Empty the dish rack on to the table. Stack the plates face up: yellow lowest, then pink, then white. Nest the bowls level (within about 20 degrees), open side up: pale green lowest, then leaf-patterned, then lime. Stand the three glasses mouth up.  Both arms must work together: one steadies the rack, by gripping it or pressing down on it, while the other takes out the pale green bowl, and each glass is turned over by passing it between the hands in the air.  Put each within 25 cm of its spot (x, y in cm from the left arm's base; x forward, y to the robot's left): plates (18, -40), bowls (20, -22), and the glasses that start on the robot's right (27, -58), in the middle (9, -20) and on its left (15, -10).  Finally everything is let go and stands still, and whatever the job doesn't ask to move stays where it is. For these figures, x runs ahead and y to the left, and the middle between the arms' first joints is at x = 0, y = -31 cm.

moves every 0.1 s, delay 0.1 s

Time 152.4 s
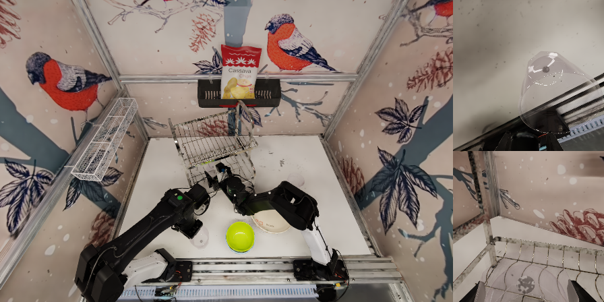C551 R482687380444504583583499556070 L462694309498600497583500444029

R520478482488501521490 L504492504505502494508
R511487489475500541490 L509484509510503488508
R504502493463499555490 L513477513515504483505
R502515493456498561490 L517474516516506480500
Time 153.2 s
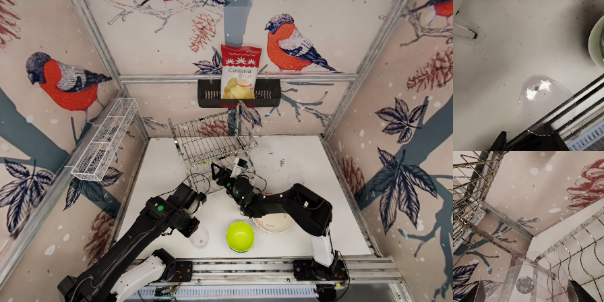C551 R488676376447499585545584530070 L466686313522596518579493439037

R508512483461496550490 L524467522520508477500
R514507474472496532490 L525467522520509477500
R519501465482496517490 L525468522520509477500
R520493463487496511490 L525469521520510477500
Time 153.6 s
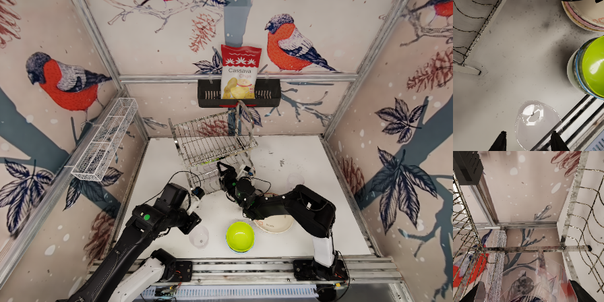C551 R491676373446501584497600497070 L470677318541585533575489434037

R519494463489496507490 L525468520521510477500
R520501463489496504490 L526466521522510477500
R519510463489496501490 L526464521523510477500
R518517462488496500490 L526461522524510476500
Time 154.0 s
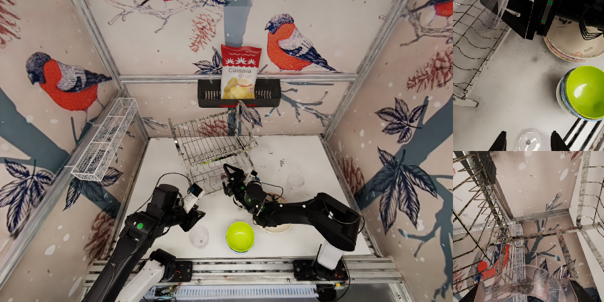C551 R496666362443498582483598490070 L475671322558569543569486429037

R517519462488497499490 L525459522525510476500
R517520462488497499490 L524456521526510476500
R516521464489497498490 L519462516521508481500
R515523469490497498490 L514468511516506487500
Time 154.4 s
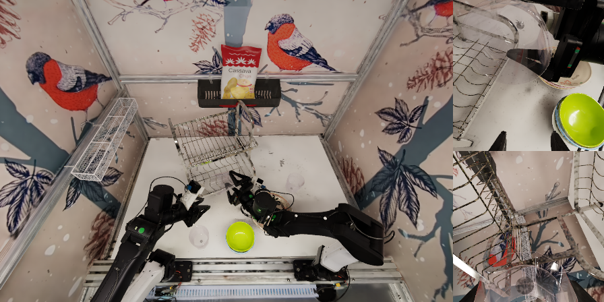C551 R501662350439499579477596483070 L480665327572549549562486423037

R513525474490498496490 L509474507511505491500
R509528483492499494490 L506481505508504494500
R507529485493499494490 L505485504507503495500
R507529486493499493490 L505486504507502496500
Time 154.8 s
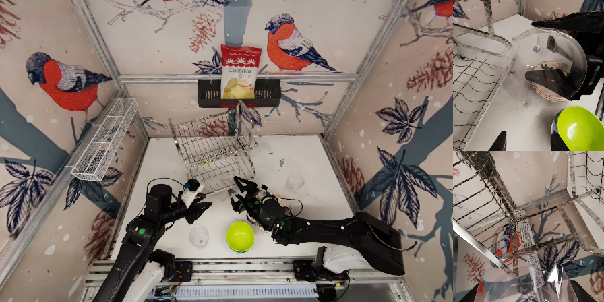C551 R504660343437500578472593478070 L482661328577541550559487420037

R507530485493499493490 L504488504506502497500
R507527486494499493490 L502492503504501498500
R506526488495499494490 L501496501
R506528488495499493490
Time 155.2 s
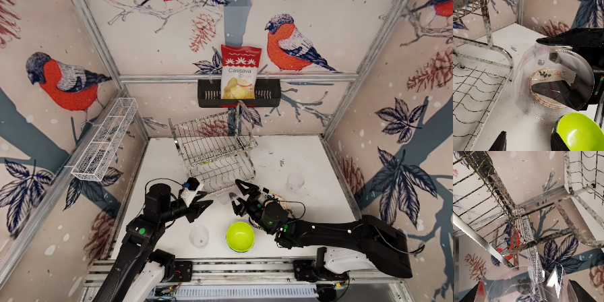C551 R505660340436501577471592475070 L483658329579536550557489419037

R506528488495499493490
R505527489495499493490
R504527492496499492490 L499502500
R503528495496499492490 L499502500
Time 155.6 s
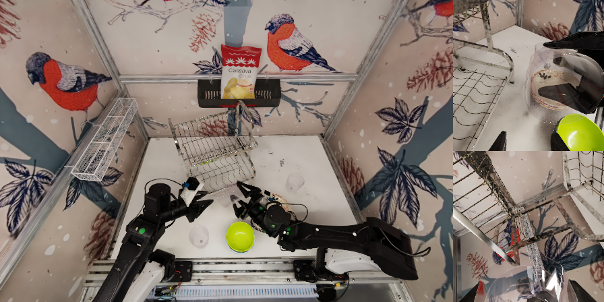C551 R506660337436501577469591473070 L483657329579535550557489418037

R502529496496499491490
R502529496497499491490
R502529496497499491490
R502524497497499493490
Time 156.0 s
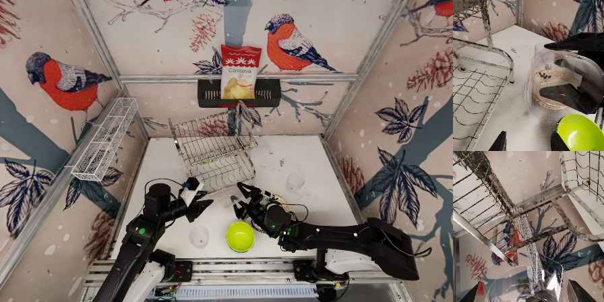C551 R507662337436504577471591472070 L483657329579535550557489418037

R500516498498500495490
R499508499
R498504499
R499503501
